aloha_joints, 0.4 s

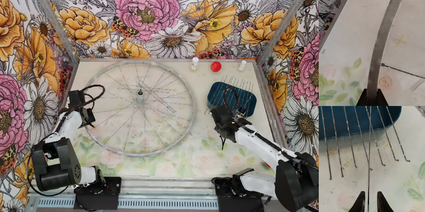R joints 23 72 38 -39 30 57, 251 -288 83, 42 -36 -83, -63 -78 3, 18. L joints 13 80 46 -34 -13 -12, 283 410 83, 31 30 -90, 49 -87 -12, 12. Camera -124 29 928, 51 1 -86, 2 -100 -1
[0.224, 1.393, 0.803, -0.597, -0.220, -0.212, 0.14, 0.407, 1.257, 0.660, -0.689, 0.518, 1.002, 0.20]

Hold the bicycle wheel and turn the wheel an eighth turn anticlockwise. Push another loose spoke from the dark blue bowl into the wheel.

[0.223, 1.387, 0.803, -0.593, -0.221, -0.207, 0.08, 0.407, 1.277, 0.652, -0.657, 0.518, 1.003, 0.20]
